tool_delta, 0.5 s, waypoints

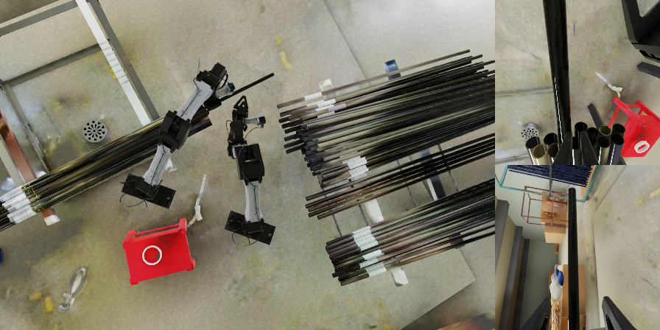R 207 1643 469, 23 19 96, 11 97 -22, 52. L 60 1619 438, 10 99 -14, 47 -17 -87, 10. Camera 1647, 13 98 11, 99 -14 0

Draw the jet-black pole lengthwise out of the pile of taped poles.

R483501500500499501499 L500500500500500500499
